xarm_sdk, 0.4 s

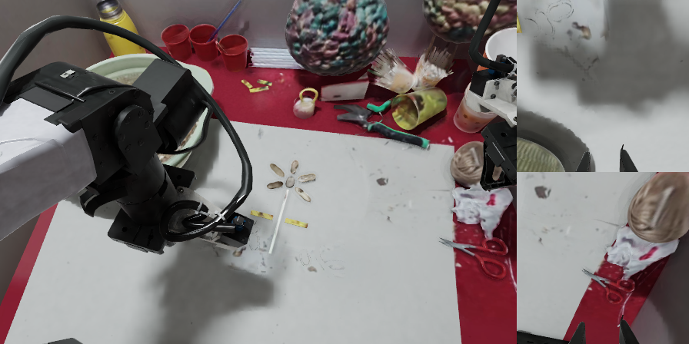R 281 -268 139, -1 0 -100, 30 -95 -1, 23. L 198 152 106, -3 1 -100, -98 21 3, 20. Camera 51 5 551, 48 7 -88, 8 -100 -4
right.set_servo_cartesian([280.5, -268.0, 139.3, -179.7, 0.7, 17.4])
right.set_gripper_position(216)
left.set_servo_cartesian([197.6, 151.5, 105.6, 178.5, 0.1, -101.9])
left.set_gripper_position(181)

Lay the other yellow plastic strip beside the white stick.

right.set_servo_cartesian([280.7, -267.8, 139.4, -179.7, 0.6, 17.5])
left.set_servo_cartesian([195.3, 157.1, 108.9, 179.5, 0.4, -102.4])
left.set_gripper_position(187)
